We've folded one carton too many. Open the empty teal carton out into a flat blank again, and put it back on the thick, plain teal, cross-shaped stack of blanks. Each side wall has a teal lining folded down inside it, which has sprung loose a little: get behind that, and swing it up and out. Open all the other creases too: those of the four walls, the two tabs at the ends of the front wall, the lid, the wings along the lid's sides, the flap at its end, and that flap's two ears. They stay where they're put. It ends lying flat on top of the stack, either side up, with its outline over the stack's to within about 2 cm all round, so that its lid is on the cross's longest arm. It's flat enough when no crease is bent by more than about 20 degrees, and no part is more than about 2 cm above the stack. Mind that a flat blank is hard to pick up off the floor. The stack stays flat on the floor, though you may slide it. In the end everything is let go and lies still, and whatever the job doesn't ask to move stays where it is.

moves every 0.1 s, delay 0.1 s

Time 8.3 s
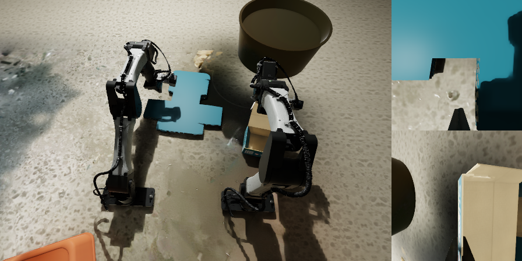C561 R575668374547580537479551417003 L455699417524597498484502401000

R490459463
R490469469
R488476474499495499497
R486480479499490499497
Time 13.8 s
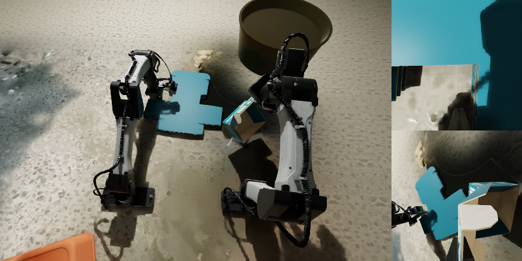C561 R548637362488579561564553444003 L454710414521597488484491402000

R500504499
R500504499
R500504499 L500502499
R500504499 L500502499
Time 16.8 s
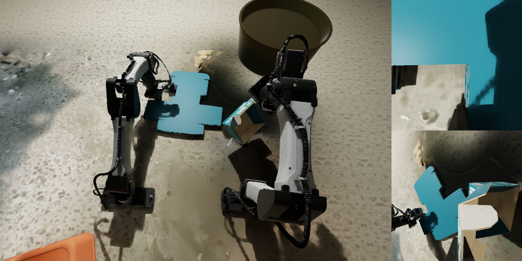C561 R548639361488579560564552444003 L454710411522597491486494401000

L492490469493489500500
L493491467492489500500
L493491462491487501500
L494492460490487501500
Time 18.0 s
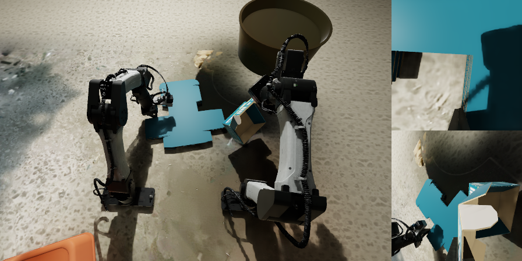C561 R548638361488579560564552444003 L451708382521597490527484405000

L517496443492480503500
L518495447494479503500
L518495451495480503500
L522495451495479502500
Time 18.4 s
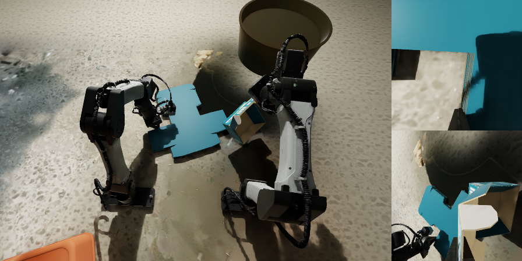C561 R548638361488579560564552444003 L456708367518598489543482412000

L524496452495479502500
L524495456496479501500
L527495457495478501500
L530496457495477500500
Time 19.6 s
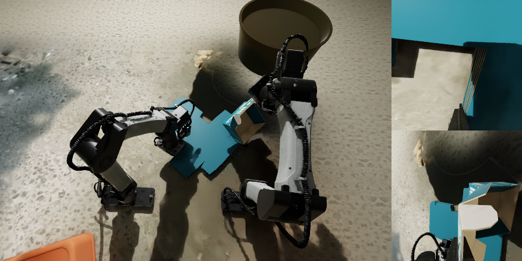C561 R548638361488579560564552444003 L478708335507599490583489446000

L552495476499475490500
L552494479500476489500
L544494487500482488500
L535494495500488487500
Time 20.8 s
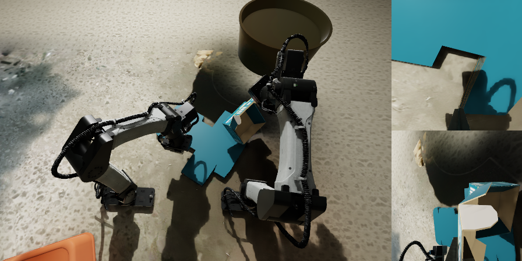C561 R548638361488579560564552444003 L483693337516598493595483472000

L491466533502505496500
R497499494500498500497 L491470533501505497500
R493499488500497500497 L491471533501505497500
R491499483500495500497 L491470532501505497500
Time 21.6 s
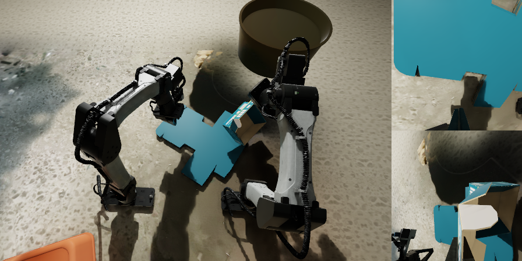C561 R546637357487577563567553448003 L477677360517598494594482470000

R484506472495492501497 L497471535510509490500
R485506472495493501497 L499471535512510488500
R485506471495493501497 L501470538514510487500
R485506472495492501497 L502470539515511486500
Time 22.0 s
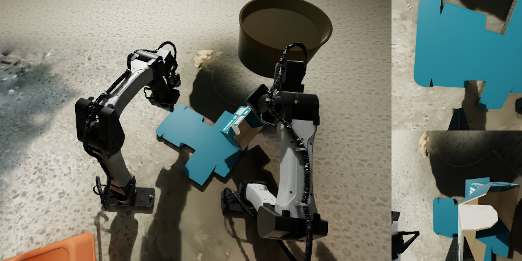C561 R543636350484577562570553452003 L474669372525597501590477463000

R485506473495493502497 L503471538515510487500
R488507478494494502497 L505477528512509489500
R489507480494495501497 L506479525511508490500
R490507482494495501497 L506481523510507491500
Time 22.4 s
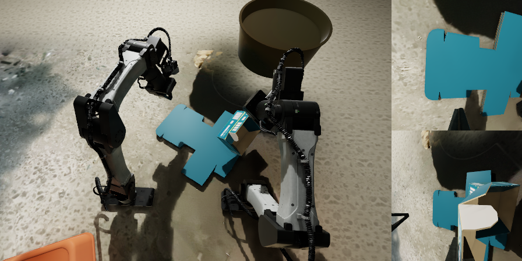C561 R540636346481577561572553455003 L474664380533594506586473456000

R491506483495495501497 L505480524510506491500
R492505483496496501497 L504481522510506491500
R492505485496496501497 L504482519510505492500
R492506486495497501497 L504483516509505493500
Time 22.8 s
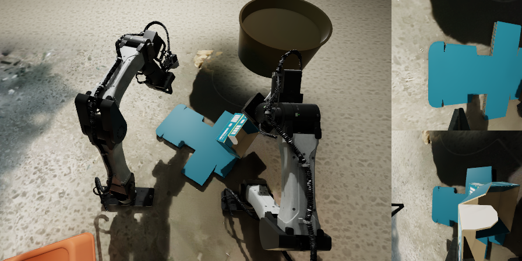C561 R539636343479577560573553457003 L474661385537592509583471452000

R494506487495497501497 L505484516509504493500
R494506487495497501497 L505484516509504493500
R495506487495498501497 L504484516509503493500
R494505487496498501497 L504484516509503494500
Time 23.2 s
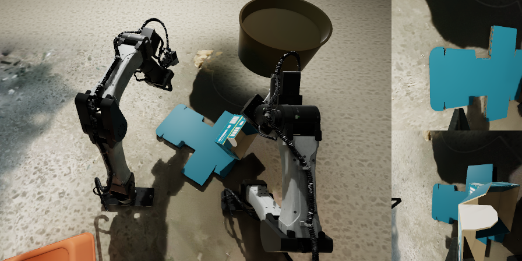C561 R538636342478578559574553458003 L474659387540591511581470449000

R495505488496498501497 L504485514508503494500
R496506490495498501497 L505487512507503495500
R497506491495499501497 L504489510506502495500
R497506492495499501497 L504489509506502496500
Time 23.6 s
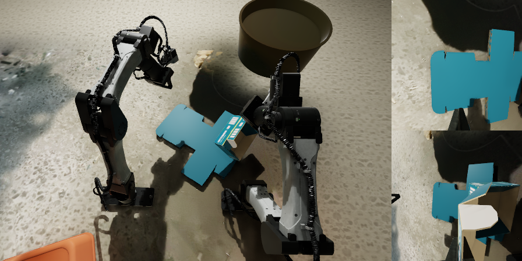C561 R537636341478578559574553459003 L474658389542590512580470447000

R497506492495499501497 L504489508506501496500
R497505493496499501497 L504488508506501496500
R497504495497499501497 L503490507506501496500
R498502498 L503491507505501497500
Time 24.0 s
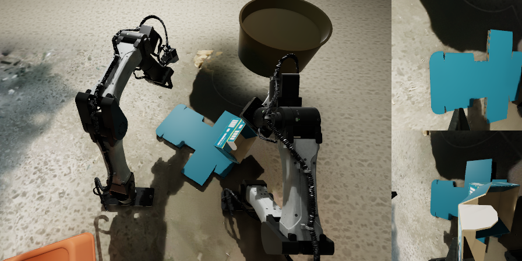C561 R536637339477579556575552458003 L474658389543589512579469447000

L502493507505501498500
L502493506505500498500
L501495505504500499500
L501497503
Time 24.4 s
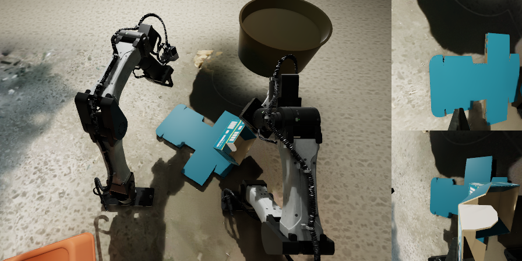C561 R536637339476580556575552458003 L475656391545588514578469445000

L500498501
L500498499
L499498498
L499499498
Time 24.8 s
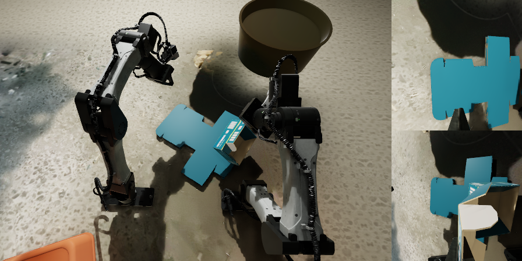C561 R536637339476580556574552458003 L475656392546588515578469445000

L499499497
L499499497
L499499497
L499500498
L499502498
L499503499
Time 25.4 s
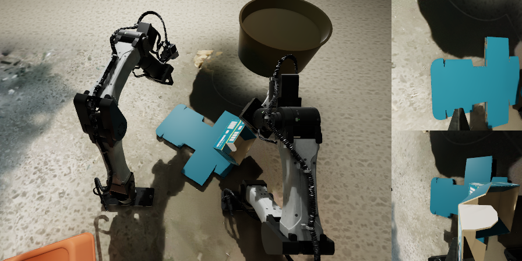C561 R536637339476580556574552458003 L475655391546587516577470445000

L499503499
hold
hold
R489507496
R478513491500498500497
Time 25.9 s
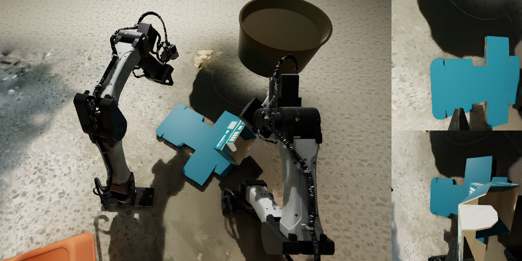C561 R535638339475580555575552458003 L475655391546588516577469445000

R473516501498499499497
R480511516498505498497
R485507534498509497497
R485510544495509496497
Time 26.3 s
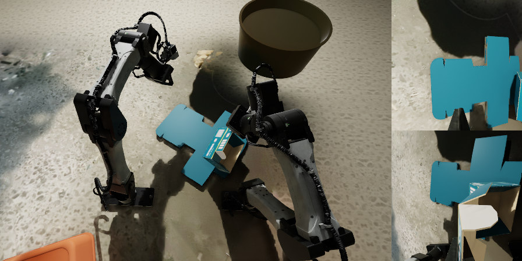C561 R525643336470582548577550462003 L475655391546588516577469445000

R484510548494508495497
R483505547495507495497
R489498534500506497497
R489497532501505496497
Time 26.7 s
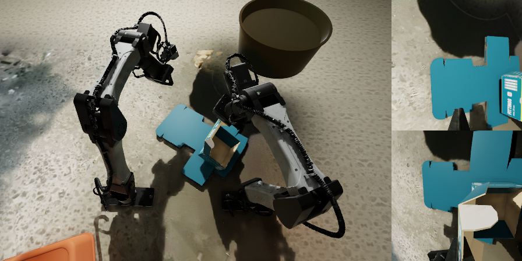C561 R518650348476590536578540452003 L475655391546588516577469445000

R487500533499504496497
R488500531499503496497
R486508530497503494497
R484509529497503493497
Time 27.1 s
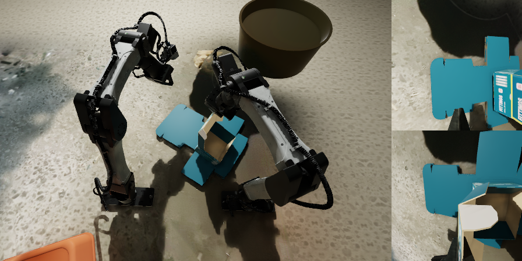C561 R514653356478592532578536449003 L475655391546588516577469445000

R487505525499503494497
R485511523498503492497
R483513521498503490497
R487508518500503491497
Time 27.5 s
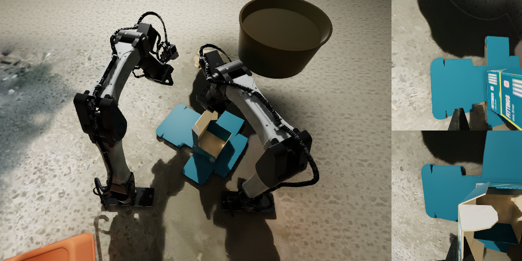C561 R507657363482595527579530447003 L475655391546588516577469445000

R489513516499503490497
R492515515498504490497
R489518518498504489497
R489525518496503487497
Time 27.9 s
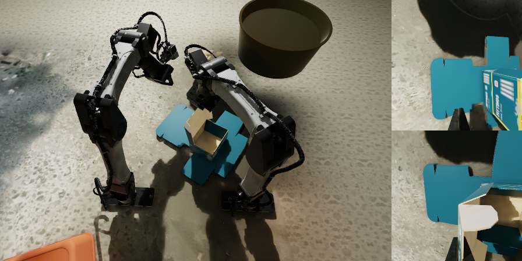C561 R498661368486596524581525447003 L475655391546588516578469445000

R499521512497503488497
R508516507498504488497
R516511501498504489514
R518509500498503489512
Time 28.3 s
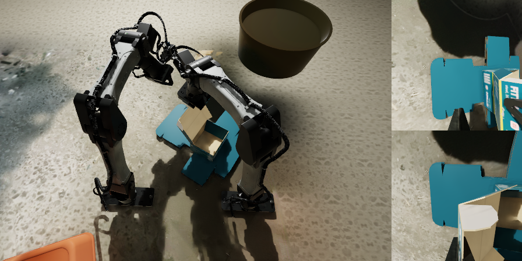C561 R493664371487596524582524448004 L475656391546588516578470445000

R517509500498503489509
R515508499497503491500
R511506499498502493500
R508502499498502496500
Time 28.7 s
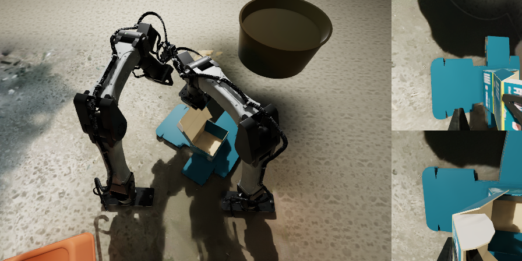C561 R495666372494597523582518446015 L475656391546588516578470445000

R506499499499501497515
R503498500500501499515
R500498501500500501508
R498497502
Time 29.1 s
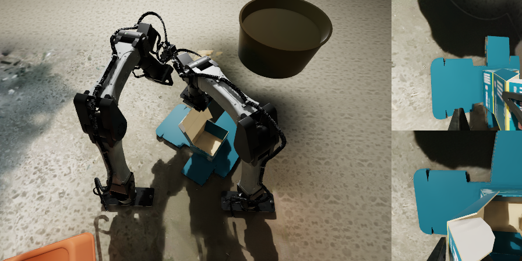C561 R498667371498598521582513445029 L475656391546588516578470445000

R497497502
R497498502
R497476495506500498500
R498454490512501494500
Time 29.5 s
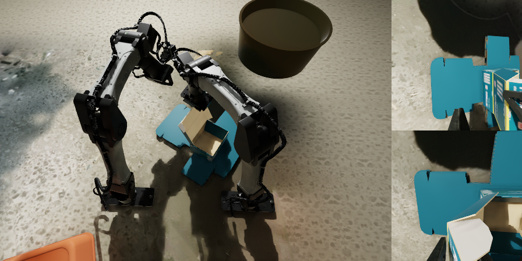C561 R498666371498598522582514444029 L475656391545588515578469445000

R512455481513502489500
R525469470511502485500
R540483464507503483500
R546497464505503484500
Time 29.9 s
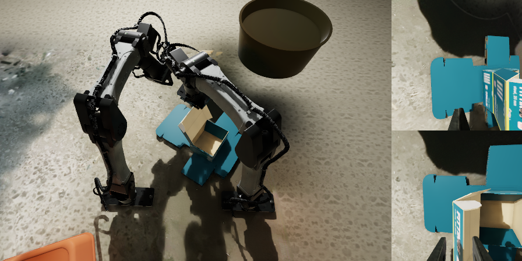C561 R499656367506595532583513446029 L475656391545588515578469445000

R544506466504502486500
R542512467503501489500
R528507478504501493500
R524510481504500496500
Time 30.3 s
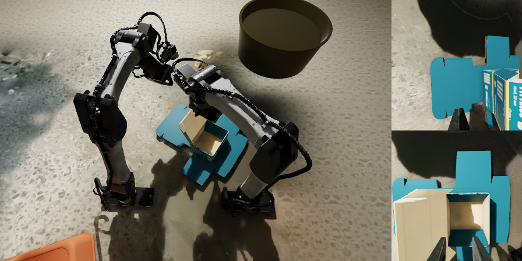C561 R512658356520593532583502444029 L475656391545588515578469445000

R523515481504500498500
R528522476503499499500
R520514485504499500500
R517516489505499501500
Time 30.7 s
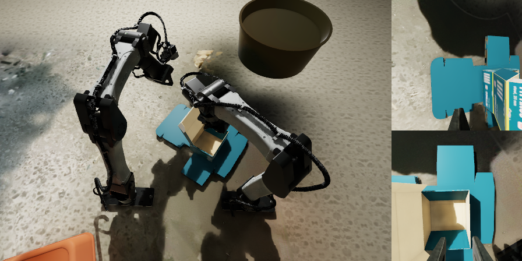C561 R520664348523592530582498443029 L475656391545588515578469445000

R516523490505499500500
R520531487505498499500
R516522491505498499500
R510519498507498500500
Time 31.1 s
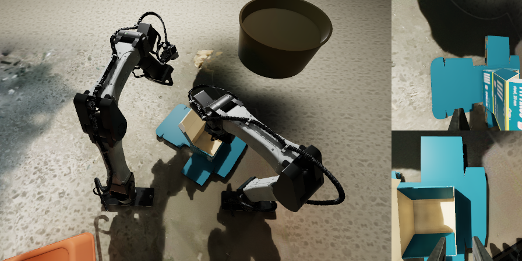C561 R525672342524592530582497443029 L475656391545588515578469445000

R505518502508498500500
R505521501507498499500
R504518502507498499500
R502513503507499500500
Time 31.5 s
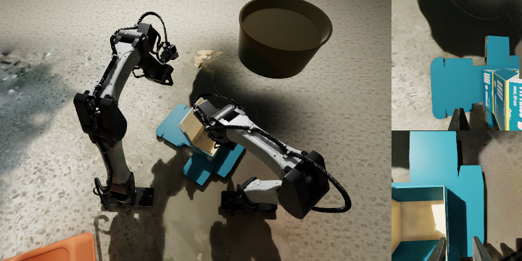C561 R528679340526591532582497443029 L475656391545588515578469445000

R501511503507499500500
R501510502507498500500
R501509501506498500500
R502509501506499500500
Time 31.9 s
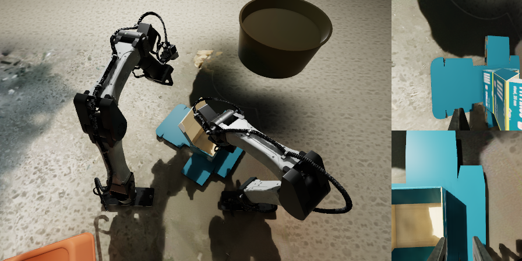C561 R529682340526590534582497443029 L475656391545588515578469445000

R502509501506499500500
R501507501506499500500
R501504501505499500500
R500501502505499500500
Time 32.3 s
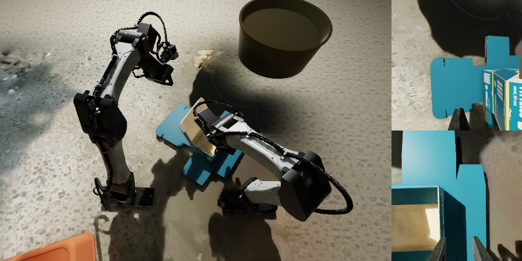C561 R529684340527590535582497444029 L475656391545588515578469445000

R501501501505499500500
R501501501504499500500
R501501501504500500500
R501501501504500500500
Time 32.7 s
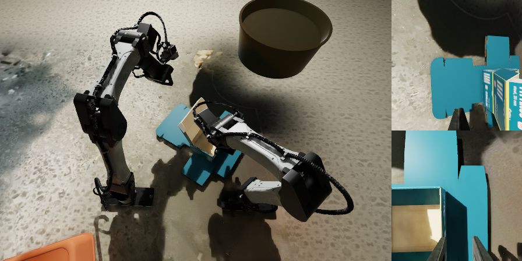C561 R529685340527589537583498444029 L475656391545588515578469445000

hold
hold
hold
hold
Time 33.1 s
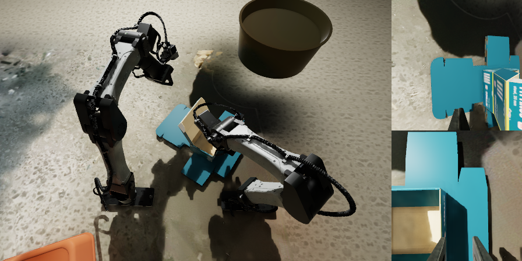C561 R529685341527588539583500444029 L475656391545588515578469445000

hold
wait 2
R491501500 L513497492
R483501502499499500500 L525494484
R476502504499498500500 L535490478
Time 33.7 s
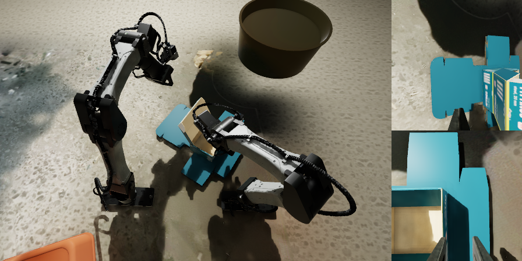C561 R527685340526588539583500445029 L476657390545589513578469446000

R482506508 L542482476503499499500
R489508511 L541474477506497498500
R495510511 L535472482507496498500
R499517511501501501492 L531476487507496497500
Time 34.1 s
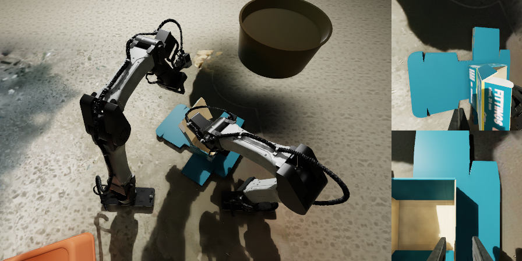C561 R523687342525588540584501446029 L489656380543590509578468446000

R503526509499501500492 L529480491506496497500
R503521507498500499474 L529483493505497497500
R500512506499499499478 L530483492505498497500
R497504505499498500493 L532483492505498496500
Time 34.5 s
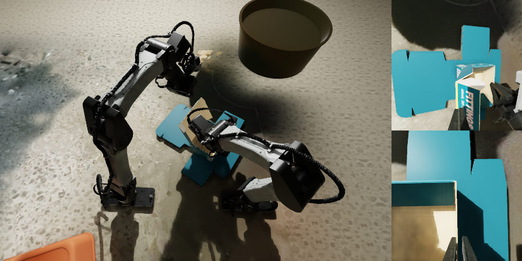C561 R524693343526588540583501445001 L497656374542591507579468447000

R498504504 L533483493505498496500
R499504503 L532482496505498496500
R499504503 L531483499505498495500
R506504502 L531492499505498496500
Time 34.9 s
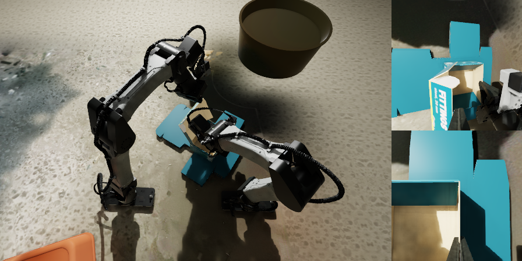C561 R524693343525588540583501445001 L504655369542591506578467447000

R513504500499500500499 L532504497505498497500
R520504498499501499499 L526517501502500498500
R526504495 L517529505499501500500
R522504494498502498499 L499526517
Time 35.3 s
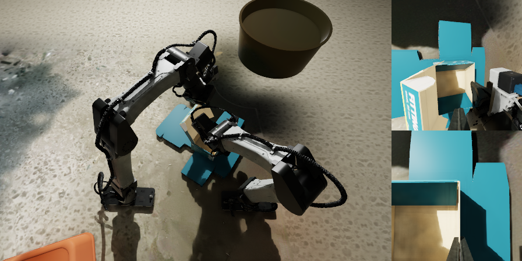C561 R526693344523588541583504445001 L510658365542591504578467447000

R517504493497501496499 L486521526501500499500
R511504493496500496499 L481511528503501498500
R510504493496500496499 L481511527504503498500
R510504493496500496499 L482517523502506500500
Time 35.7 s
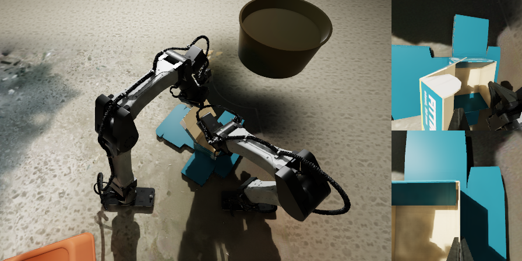C561 R528693344523588542583505444001 L503665371538593503581469451000

R510503493496500496499 L480524521500507501500
R509503493497500496499 L488519517501506500500
R509503493497500496499 L489523513499506500500
R509503492497500496499 L492527512498507500500
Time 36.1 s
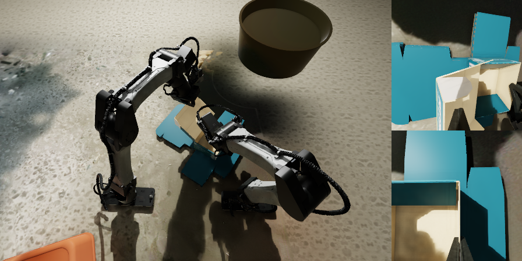C561 R528693345523588542583505444001 L495672376534594501582471450000

R509503493497500496499 L490534515497507500500
R508503493497500496499 L492528513498506499500
R508503493497500496499 L511517500499505497500
R508503493497500496499 L531504488500505495500
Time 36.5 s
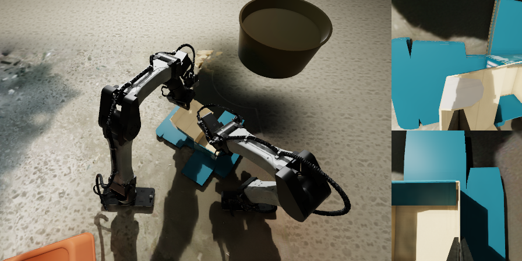C561 R529693345523588542583505444001 L490681379530595495582471450000

R507503493497500496499 L541500481500505493500
R507503493497500496499 L548500475499504493500
R507503493497500496499 L547500475498501493500
R507503493497500496499 L545497477498499493500
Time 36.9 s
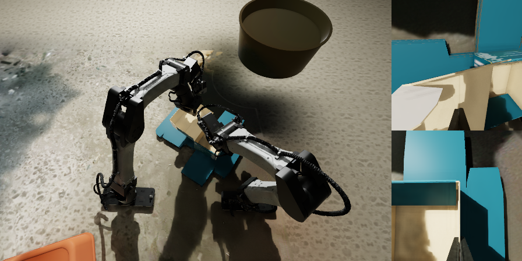C561 R529693344523588542583505444001 L499684372530595490579469446000

R507503493497500496499 L544501478498499492500
R507503493497500496499 L543506478498499492500
R507503493497500496499 L534506484499498493500
R507503493497500496499 L525515492500498493500
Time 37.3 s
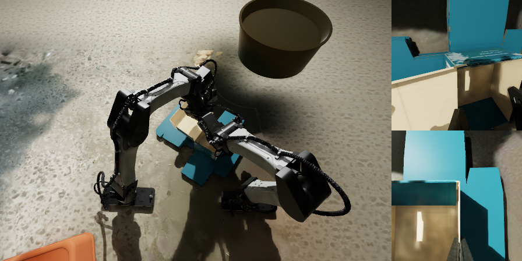C561 R529693344523588542583505444001 L510688362532594486577466447000

R507503493497500496499 L518525499501498494500
R507503493497500496499 L514522501501499494500
R507503493497500496499 L504513509502500494500
R507503493497500496499 L494505517503500494500
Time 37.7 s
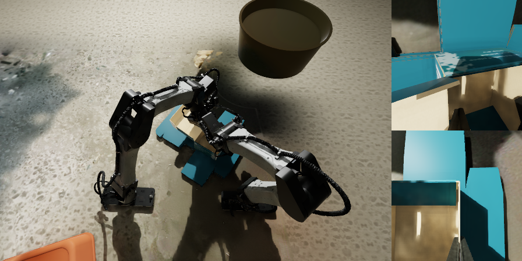C561 R529693344523588542583505444001 L511695360533593486578464448000

R507503493497500496499 L484509518502500495500
R507503493497500496499 L478513518502501496500
R507503493497500496499 L479518512503503496500
R507503493497500496499 L484520507503504495500
